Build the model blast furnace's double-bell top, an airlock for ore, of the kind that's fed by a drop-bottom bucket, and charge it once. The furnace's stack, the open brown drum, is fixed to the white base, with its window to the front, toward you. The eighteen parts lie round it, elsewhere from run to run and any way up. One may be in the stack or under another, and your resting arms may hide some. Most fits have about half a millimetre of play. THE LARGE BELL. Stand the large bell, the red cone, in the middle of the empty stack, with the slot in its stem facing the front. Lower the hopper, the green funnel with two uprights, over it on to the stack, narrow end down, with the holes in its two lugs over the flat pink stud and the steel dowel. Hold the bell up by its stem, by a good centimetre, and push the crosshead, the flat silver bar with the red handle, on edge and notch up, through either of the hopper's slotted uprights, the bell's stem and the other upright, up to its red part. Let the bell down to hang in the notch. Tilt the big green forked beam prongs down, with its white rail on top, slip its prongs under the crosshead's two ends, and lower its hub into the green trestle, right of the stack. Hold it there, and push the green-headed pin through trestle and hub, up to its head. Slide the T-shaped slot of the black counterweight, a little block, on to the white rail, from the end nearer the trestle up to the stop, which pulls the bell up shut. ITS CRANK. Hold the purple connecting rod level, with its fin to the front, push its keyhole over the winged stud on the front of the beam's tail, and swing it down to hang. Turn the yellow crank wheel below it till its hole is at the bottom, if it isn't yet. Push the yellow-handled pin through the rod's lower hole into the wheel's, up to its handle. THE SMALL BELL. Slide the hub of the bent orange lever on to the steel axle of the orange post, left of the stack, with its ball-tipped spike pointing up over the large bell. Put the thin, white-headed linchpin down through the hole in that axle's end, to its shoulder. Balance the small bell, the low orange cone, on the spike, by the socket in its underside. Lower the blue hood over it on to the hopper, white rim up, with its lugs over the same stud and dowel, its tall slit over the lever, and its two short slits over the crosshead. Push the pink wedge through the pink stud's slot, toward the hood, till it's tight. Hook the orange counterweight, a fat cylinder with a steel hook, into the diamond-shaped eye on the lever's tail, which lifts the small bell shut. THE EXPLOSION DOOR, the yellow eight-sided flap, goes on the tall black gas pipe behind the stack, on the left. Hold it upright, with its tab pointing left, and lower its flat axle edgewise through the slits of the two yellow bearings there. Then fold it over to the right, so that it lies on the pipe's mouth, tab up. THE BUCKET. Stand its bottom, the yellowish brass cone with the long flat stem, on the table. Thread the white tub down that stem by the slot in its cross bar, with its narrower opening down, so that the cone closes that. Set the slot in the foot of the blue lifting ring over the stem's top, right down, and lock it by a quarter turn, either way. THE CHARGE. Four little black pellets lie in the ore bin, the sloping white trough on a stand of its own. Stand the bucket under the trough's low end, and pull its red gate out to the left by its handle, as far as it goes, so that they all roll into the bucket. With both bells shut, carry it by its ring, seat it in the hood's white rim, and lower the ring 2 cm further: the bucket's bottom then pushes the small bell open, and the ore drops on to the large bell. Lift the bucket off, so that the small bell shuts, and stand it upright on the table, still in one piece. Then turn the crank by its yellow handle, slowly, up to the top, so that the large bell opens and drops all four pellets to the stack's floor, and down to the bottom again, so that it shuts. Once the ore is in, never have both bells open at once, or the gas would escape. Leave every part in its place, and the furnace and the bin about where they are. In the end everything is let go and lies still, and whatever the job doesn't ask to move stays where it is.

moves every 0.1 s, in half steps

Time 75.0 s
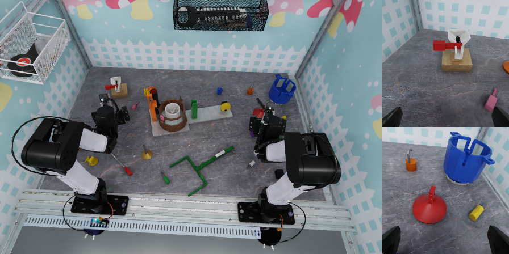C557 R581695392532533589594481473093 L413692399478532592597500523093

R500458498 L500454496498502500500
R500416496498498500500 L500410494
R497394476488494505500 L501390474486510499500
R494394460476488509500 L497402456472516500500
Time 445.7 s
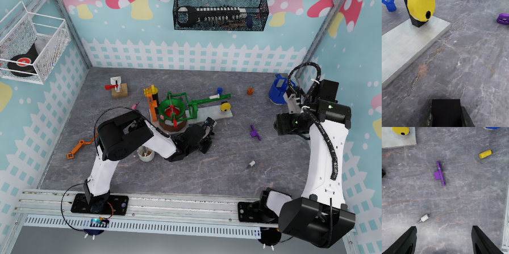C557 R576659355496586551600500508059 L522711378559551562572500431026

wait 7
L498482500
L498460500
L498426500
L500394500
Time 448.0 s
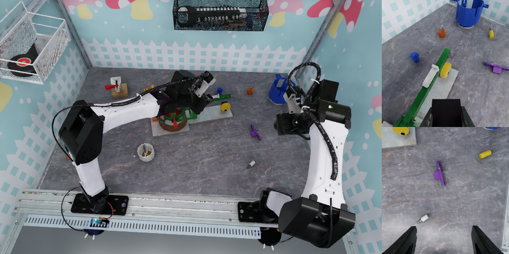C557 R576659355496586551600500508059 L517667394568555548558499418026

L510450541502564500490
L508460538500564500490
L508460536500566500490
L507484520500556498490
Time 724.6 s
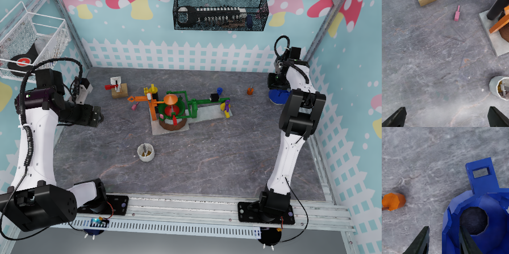C557 R595694436504586550600500494032 L412659362511587548598498481085

R500490502
R500490502
R500490502
R500488502
R500488502
R500490502
R500492502
R500492500
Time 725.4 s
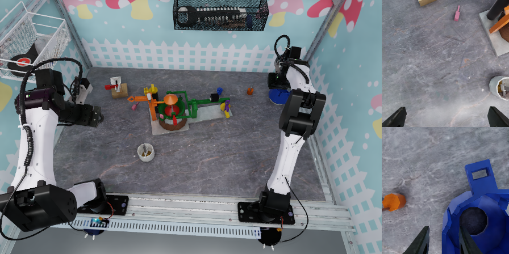C557 R595693437504586551600499494032 L412659362511587548598498481085

R500492500
R500494500
R500494500
R500494500
hold
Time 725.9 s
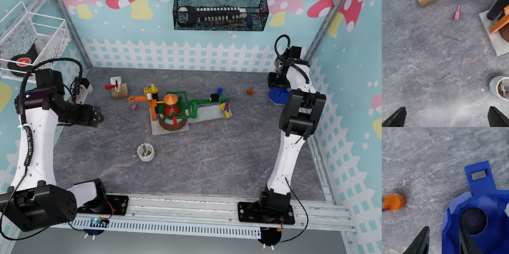C557 R595693437504586551600499494032 L412659362511587548598498481085

hold
hold
hold
hold
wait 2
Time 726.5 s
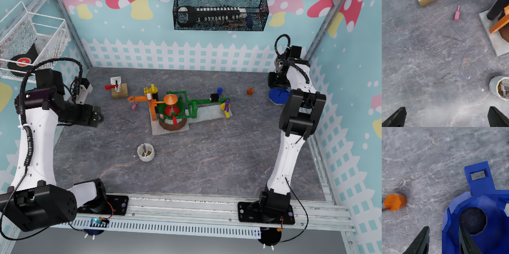C557 R595693437504586551600499494032 L412659362511587548598498481085

hold
R500500500500500500467
R500500500500500500467
R500500500502500500487
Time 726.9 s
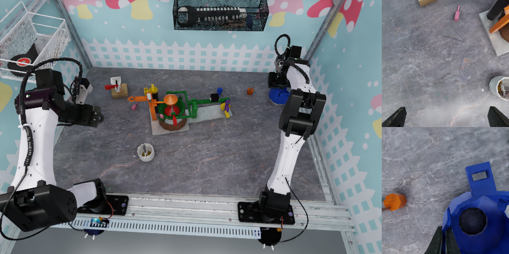C557 R595693436504586551600499493005 L412659362511587548598498481085

R500500502502500500495
R500500502502500500495
R500500502502500500495
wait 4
R500476500
R500452500
R499424490
R499400480
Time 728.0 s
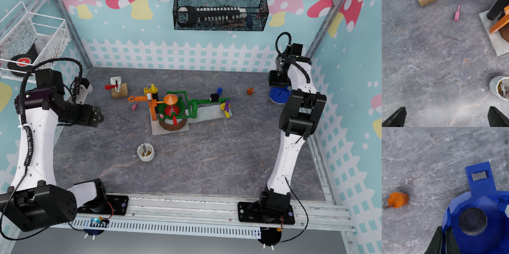C557 R595689436504587550600500493005 L412659362511587548598498481085

R498396472
R483400453510490495495
R471390442520482491495
R467386444526480491495
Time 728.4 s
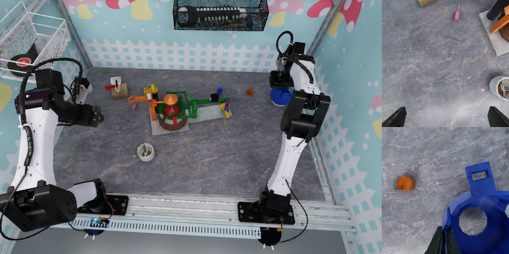C557 R592684427502588547600500496005 L412659362511587548598498481085

R456386460539470486495
R446402473549462481495
R436422468549456479495
R432422470553454477495
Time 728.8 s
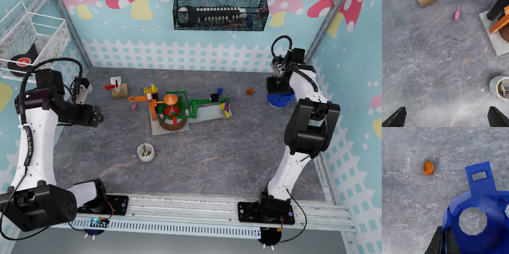C557 R584679416498583556599495511005 L412659362511587548598498481085

R435412480559454477495
R435406480561454476495
R435402482563452476495
R435404480563452476495
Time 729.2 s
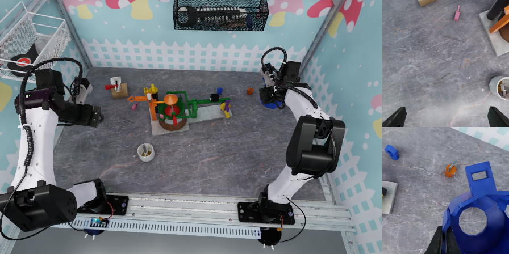C557 R574677407491572569594484529005 L412659362511587548598498481085

R433408476561452476495
R430410474561452476495
R428410472561452476495
R428410470561452476495
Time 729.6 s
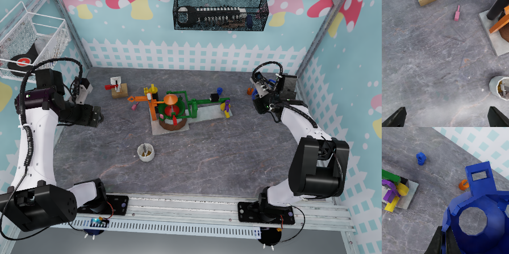C557 R564674398481560578584470544005 L412660362511587548598498481085

R428410466561452478495 L525490513495500486500
R428412464561452478495 L548478527492500470500
R426412462561452478495 L568466540488498457500
R426414460561452478495 L583454545489496451500
